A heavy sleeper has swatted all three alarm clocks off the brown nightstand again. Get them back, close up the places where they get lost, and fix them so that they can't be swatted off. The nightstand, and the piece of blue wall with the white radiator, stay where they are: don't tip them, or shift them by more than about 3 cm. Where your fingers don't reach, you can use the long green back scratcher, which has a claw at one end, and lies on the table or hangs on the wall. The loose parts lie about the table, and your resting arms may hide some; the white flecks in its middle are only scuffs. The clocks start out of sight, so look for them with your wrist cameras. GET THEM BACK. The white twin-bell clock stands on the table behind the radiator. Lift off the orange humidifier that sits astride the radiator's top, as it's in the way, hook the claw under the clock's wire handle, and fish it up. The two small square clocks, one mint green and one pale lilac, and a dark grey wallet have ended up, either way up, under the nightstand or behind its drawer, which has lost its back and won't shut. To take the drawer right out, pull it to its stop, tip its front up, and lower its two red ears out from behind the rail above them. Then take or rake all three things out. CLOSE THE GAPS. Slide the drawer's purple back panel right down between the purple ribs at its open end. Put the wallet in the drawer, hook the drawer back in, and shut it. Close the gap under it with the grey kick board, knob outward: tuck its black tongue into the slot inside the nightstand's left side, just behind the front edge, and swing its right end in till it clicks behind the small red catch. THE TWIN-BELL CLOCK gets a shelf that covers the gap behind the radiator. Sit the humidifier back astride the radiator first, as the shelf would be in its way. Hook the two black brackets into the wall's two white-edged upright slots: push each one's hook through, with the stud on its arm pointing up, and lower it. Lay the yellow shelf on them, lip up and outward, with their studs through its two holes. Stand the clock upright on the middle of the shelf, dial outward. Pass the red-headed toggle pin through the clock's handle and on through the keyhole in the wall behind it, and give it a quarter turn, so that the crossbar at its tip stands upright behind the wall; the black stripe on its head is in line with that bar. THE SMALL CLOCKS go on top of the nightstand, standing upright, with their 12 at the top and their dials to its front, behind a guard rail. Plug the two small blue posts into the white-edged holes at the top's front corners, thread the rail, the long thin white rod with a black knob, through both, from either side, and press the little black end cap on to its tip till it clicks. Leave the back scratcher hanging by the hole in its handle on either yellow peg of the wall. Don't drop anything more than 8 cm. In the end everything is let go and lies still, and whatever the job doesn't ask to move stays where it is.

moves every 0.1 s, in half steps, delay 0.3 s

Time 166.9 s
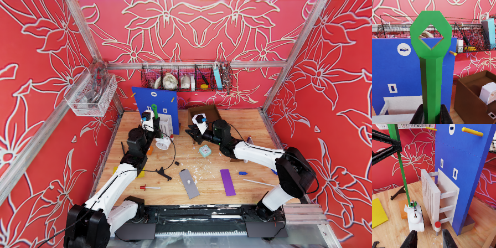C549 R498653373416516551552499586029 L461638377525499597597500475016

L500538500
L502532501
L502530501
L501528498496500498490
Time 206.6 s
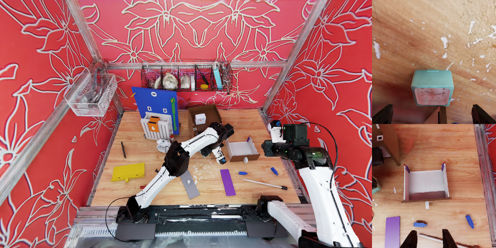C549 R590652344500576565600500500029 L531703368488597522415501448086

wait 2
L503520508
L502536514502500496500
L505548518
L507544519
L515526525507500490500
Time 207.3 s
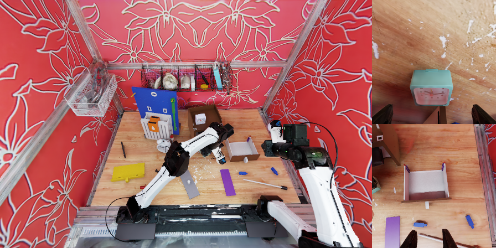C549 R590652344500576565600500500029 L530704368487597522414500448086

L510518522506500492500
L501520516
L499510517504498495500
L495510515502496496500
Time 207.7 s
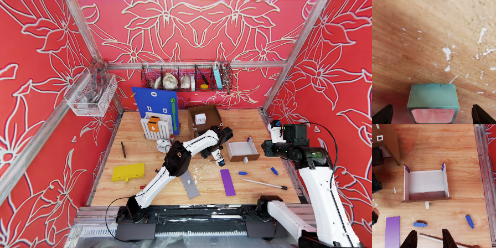C549 R590652344500576565600500500029 L531711369487597522414500449086

L494504517
L492508516501496498500
L491510514
L493506510
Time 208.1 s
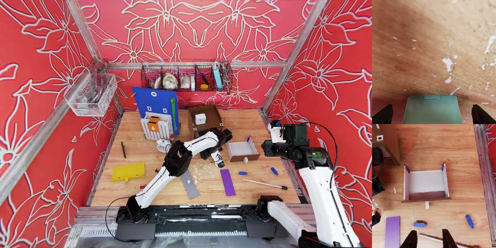C549 R590652344500576565600500500029 L531714369487597522414500450086

L496506509
L496506509
L497502512
L497502512
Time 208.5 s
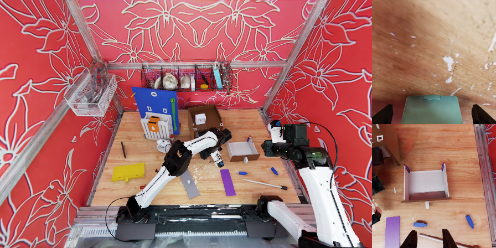C549 R590652344500576565600500500029 L530715369487597522414500449086

L496502509
L497502505
hold
hold
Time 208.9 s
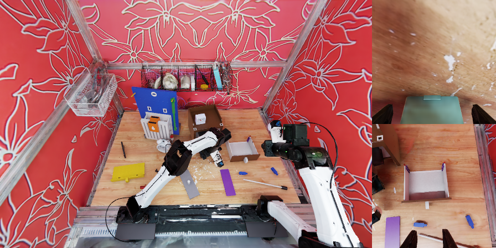C549 R590652344500576565600500500029 L530715370487597522414500449086

hold
L501500498500500500494
L501498498500500500494
L501498498500500500488
L501498498500500500488
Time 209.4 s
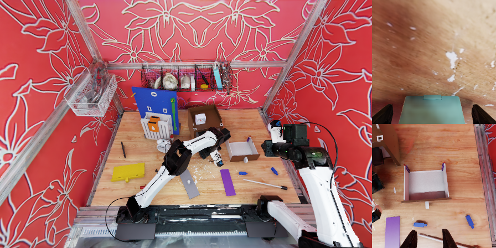C549 R590652344500576565600500500029 L529716371487597522414500448085

L501500498500500500488
L501500498500500500488
L500500500500500500488
L501498498500500500488
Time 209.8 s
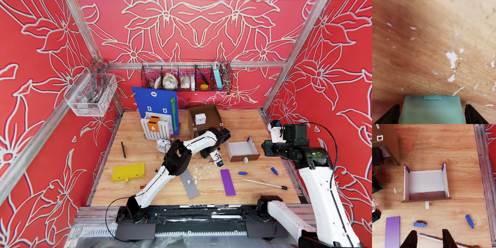C549 R590652344500576565600500500029 L529716371487597522414500448069

L501500498500500500488
L501500498500500500494
L500500500500500500494
L500500500500500500494
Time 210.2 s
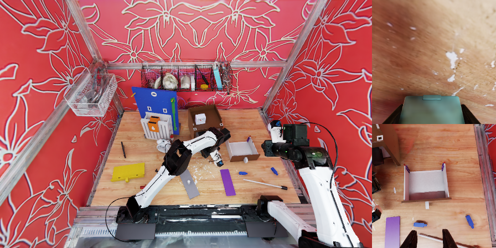C549 R590652344500576565600500500029 L529716371487597522414500448058

L501500498500500500504
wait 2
L506468507504494497500
L508436515510490493500
L491406491517480488500
L467394462522472486500
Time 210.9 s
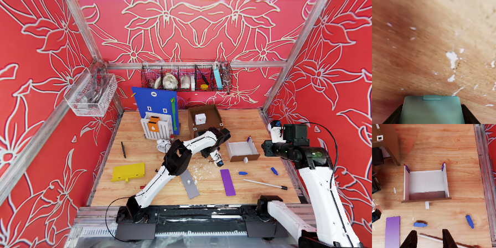C549 R590652344500576565600500500029 L529715371487597522414500448058

L450382446527464484500
L472358456538462471500
L490360473544460463500
L490378480540458461500
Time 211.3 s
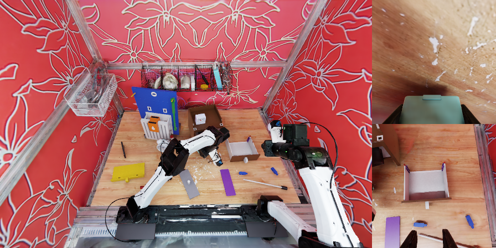C549 R590652344500576565600500500029 L524708367484596524419501441058

L491396487538458462500
L493404490536458462500
L501406494535458459500
L505406498536458457500
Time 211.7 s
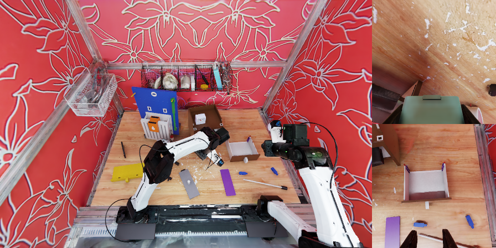C549 R590652344500576565600500500029 L520690359491592537431522431058

L512408503535458454500
L513412506533458454500
L515418511531458453500
L516420514531458453500
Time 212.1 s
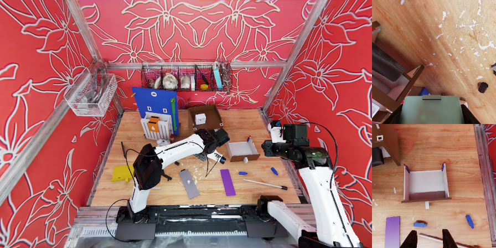C549 R590652344500576565600500500029 L518680356496587548449540424058

L520422518530458450500
L521424521531460448500
L524424524529460447500
L525424527530460446500
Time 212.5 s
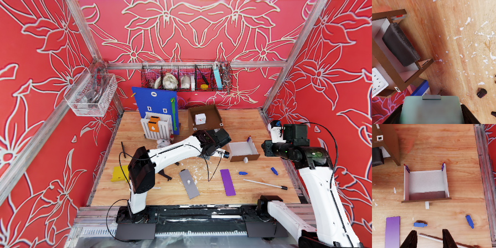C549 R590652344500576565600500500029 L520673356501582558470556422058

L528426531530460446500
L530424534529460443500
L530426539530460441500
L533428542530460441500
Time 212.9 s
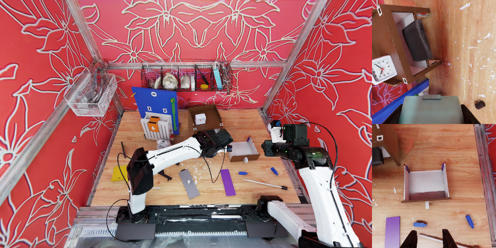C549 R590652344500576565600500500029 L522668358504575566494566425058

L533430547528458440500
L533436551528458440500
L535442556528458440500
L535450558527458442500
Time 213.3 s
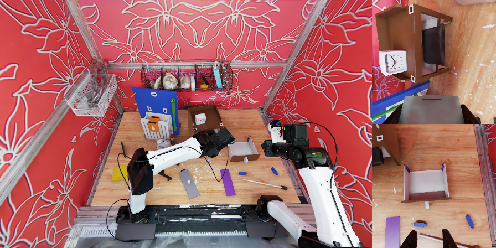C549 R590652344500576565600500500029 L525664361506568573520571432058

L535450558527460442500
L532448564528460440500
L528448568528458440500
L524448571528458440500
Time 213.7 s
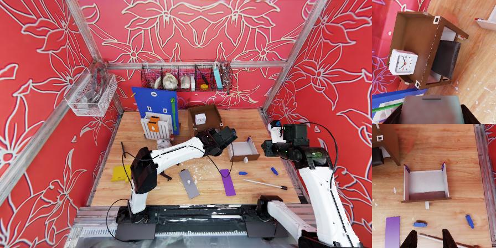C549 R590652344500576565600500500029 L530662366507561579545569443058

L523452573528458440500
L519454573528458440500
L518456575528458440500
L515456576530458441500
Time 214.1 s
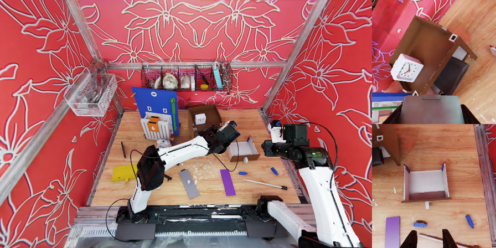C549 R590652344500576565600500500029 L534661373505553585567561458058

L513458577530460441500
L510460578529460443500
L507462579529460443500
L506462580532460442500
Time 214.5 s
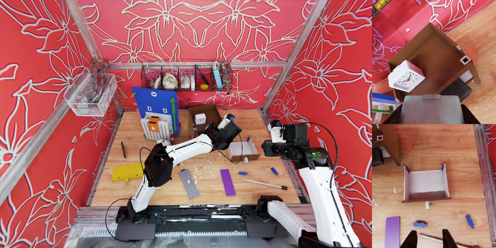C549 R590652344500576565600500500029 L537662382500546589584548475058

L502468580531460444500
L499470581531460444500
L499470581530464446500
L498468574530468450500
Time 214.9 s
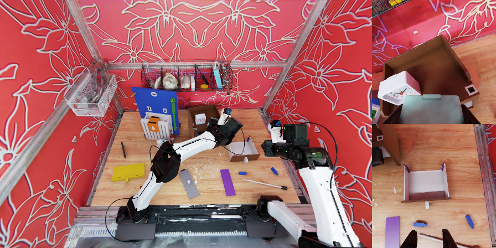C549 R590652344500576565600500500029 L539662391495539592594533491058

L497468563528474455500
L495474548522480466500
L491480538518484475500
L488484530515486483500
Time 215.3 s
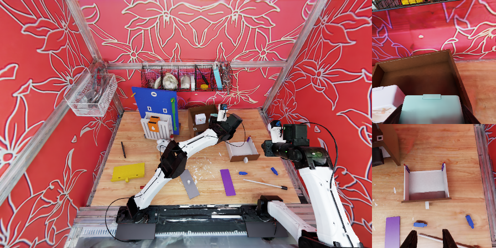C549 R590652344500576565600500500029 L541664404488532594599512509058

L487484527513488486500
L488484525512490488500
L488482525512490488500
L488482525512490488500
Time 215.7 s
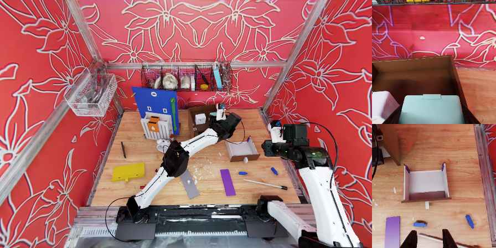C549 R590652344500576565600500500029 L541666407486530594599505513058

L490486526512490488500
L492482523512490488500
L492476518512492488500
L492474516511492490500
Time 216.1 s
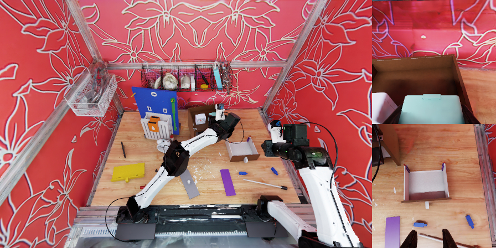C549 R590652344500576565600500500029 L540668409485530594599504515058

L491474515511492490500
L491476515511492490500
L491476514511492490500
L492478512509492491500
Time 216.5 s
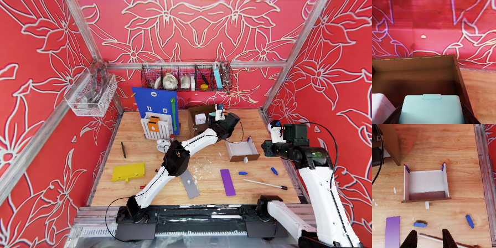C549 R590652344500576565600500500029 L540669410484529594599504515058

L496482509508494493500
L498490504504498495500
hold
L499504497
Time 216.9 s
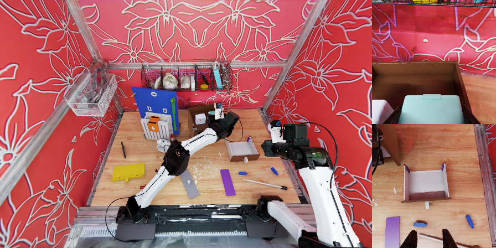C549 R590652344500576565600500500029 L539667411483527595598500518058

L499506497
hold
L499496497
L499494497
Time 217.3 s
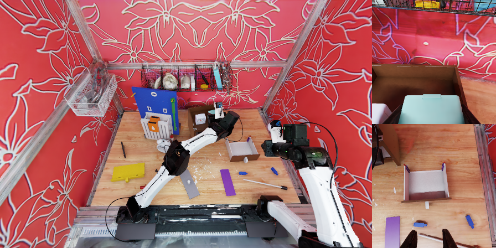C549 R590652344500576565600500500029 L539666412482525595598497519058

L499492497
L501486498
L501486498
L501486498
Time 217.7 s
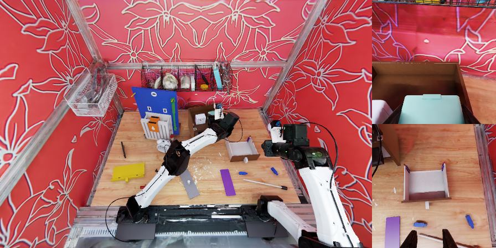C549 R590652344500576565600500500029 L539667412482526595598499519058

L503492499499502497500
L505498498495502496500
L505500498495502497500
L505502498
L504516500
L505524498
L504522500
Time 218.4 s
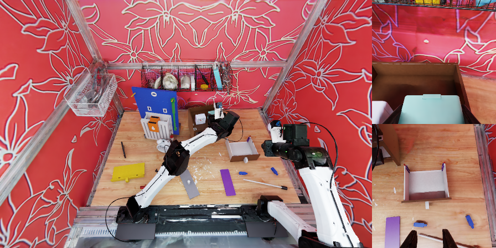C549 R590652344500576565600500500029 L539666412482526595598498519058

L504522500
L504522500
L504522500
L504520500
L503520499
L503518499
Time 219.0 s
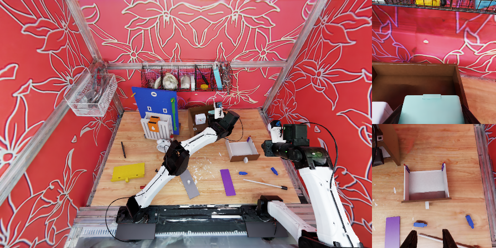C549 R590652344500576565600500500029 L539666412483527595598497519058

L502516501
L502516501
L502514501
L502514501
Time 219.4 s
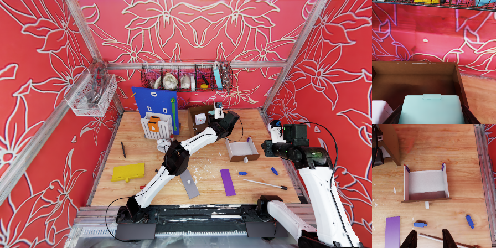C549 R590652344500576565600500500029 L539666412483528595598497518058

L502512501
L502508501
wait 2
L501494498
L501494498
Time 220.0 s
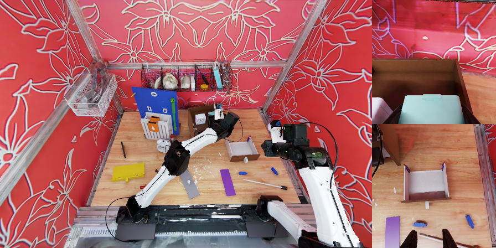C549 R590652344500576565600500500029 L539668412483528594598499518058

L500494500
L501494498
L501494498
L501494498
L500494500
L500494500
L500498500
L500500500
L500500500500500500514
L500500500500500500511
L500500500500500500507
hold
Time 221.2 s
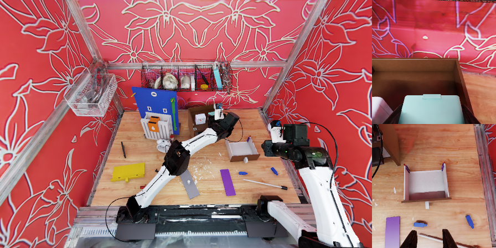C549 R590652344500576565600500500029 L539669412483528594598499518060

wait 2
L507494475498506504500
L515486450496510505500
L513476431496510503500
L519440418502510492500
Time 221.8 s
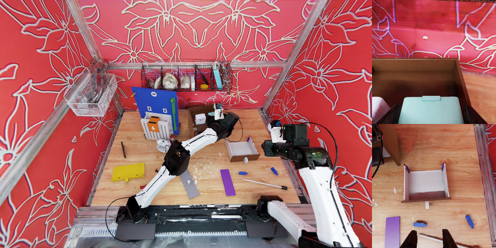C549 R590652344500576565600500500029 L539669412483529594598499518069

L514406433511504472500
L505390456519496456500
L499420473520490448500
L495454482520486443500
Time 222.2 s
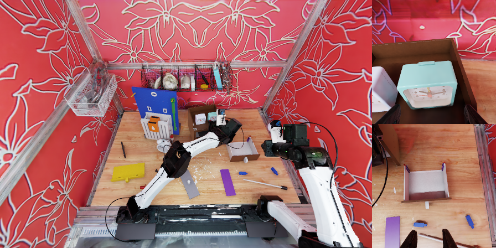C549 R590652344500576565600500500029 L542672402486532594599504513069

L496486480518486442500
L496496480519488440500
L498494477519488436500
L498482475523488431500
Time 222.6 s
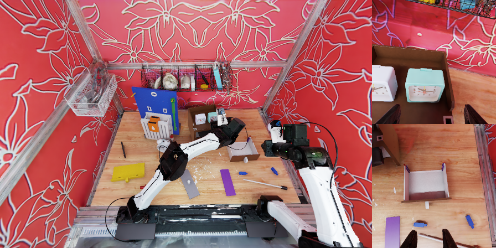C549 R590652344500576565600500500029 L544665398490528596597482515069

L496476476522488429495
L492478474522488429495
L488484474522490429500
L486488474522490431500
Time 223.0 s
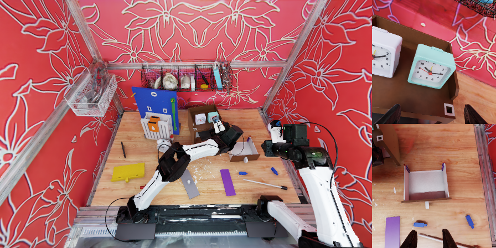C549 R590652344500576565600500500029 L544673394491525596590460519068

L482490472522490431500
L480488471520490430500
L477488469521490428500
L475488468521492428500
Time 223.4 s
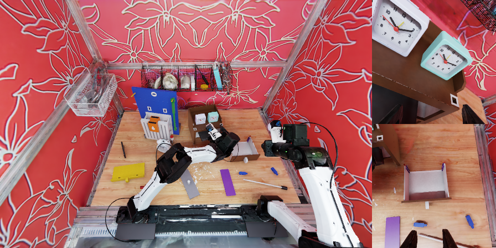C549 R590652344500576565600500500029 L542679390493521597574436519065

L472490469520492430500
L471492469518492429500
L468490469518494429500
L466490469518494429500
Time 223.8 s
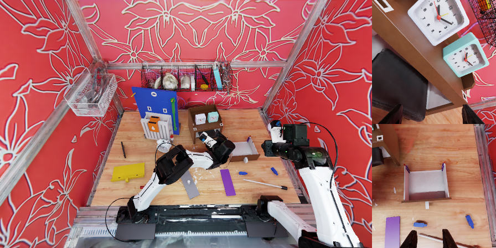C549 R590652344500576565600500500029 L539685386494518598556419518065

L469490472516496432500
L474486475514498436500
L481482480512498446500
L487484490511498459500
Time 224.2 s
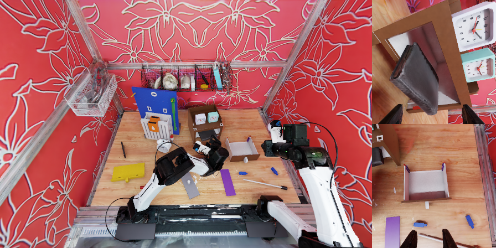C549 R590652344500576565600500500029 L533691381496513599529405514065

L493486497508498468500
L494494499507498477500
L493506501503498484500
L490516502502498490500
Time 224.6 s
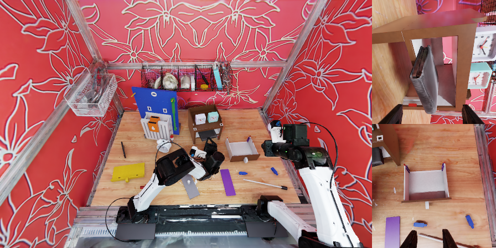C549 R590652344500576565600500500029 L530693379497510599507401510065

L490526502501498494500
L490530502500498496500
L491524500
L491516500
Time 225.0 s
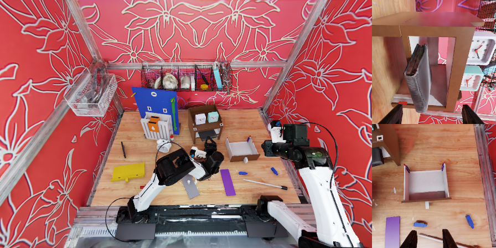C549 R590652344500576565600500500029 L530691379497507600498400507065

L491512500
L491512500
L491512500
L493510501
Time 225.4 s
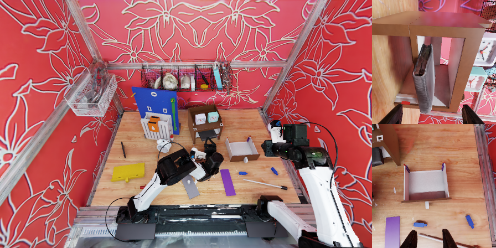C549 R590652344500576565600500500029 L530693379497507600496400507065

L495504502
L496500503
hold
hold
